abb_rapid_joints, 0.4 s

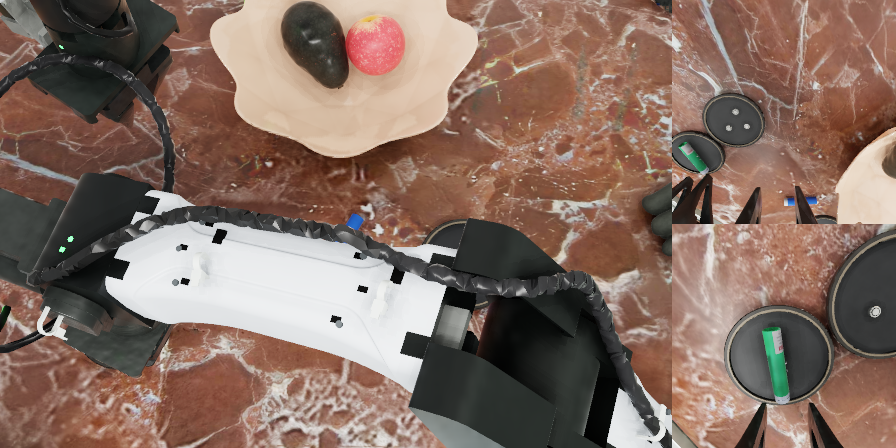R joints 71 139 120 -63 2 6, 170 175 39, 7 13 -99, 91 -42 1, 30. L joints -20 108 92 -75 0 -75, 329 180 130, -2 0 -100, 82 -57 -1, 23. Camera 4 2 718, 35 1 -94, 1 -100 -1
T_ROB_R: MoveAbsJ [70.9,139.1,119.8,-62.7,2.1,5.9], vmax, fine, tool0;
T_ROB_R: g_MoveTo 29.8;
T_ROB_L: MoveAbsJ [-20.5,107.6,91.8,-74.7,0.2,-75.3], vmax, fine, tool0;
T_ROB_L: g_MoveTo 22.6;

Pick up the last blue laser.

T_ROB_R: MoveAbsJ [72.2,119.0,93.7,-54.6,12.3,43.9], vmax, fine, tool0;
T_ROB_R: g_MoveTo 30.1;
T_ROB_L: g_MoveTo 23.3;
